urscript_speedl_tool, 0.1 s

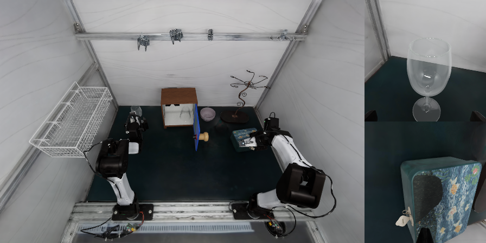R 418 755 470, -8 90 43, -16 -44 89, 0. L -295 744 629, -26 18 95, 96 0 26, 94. Camera 883, 1 77 64, 100 -1 0

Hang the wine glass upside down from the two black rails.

speedl(in_tool([0.000, 0.000, 0.000, 0.00, 0.00, 0.00]), a=5) # right
rq_move(255) # right
speedl(in_tool([-0.011, 0.005, 0.026, 0.00, 0.00, 0.00]), a=5) # left
rq_move(1) # left
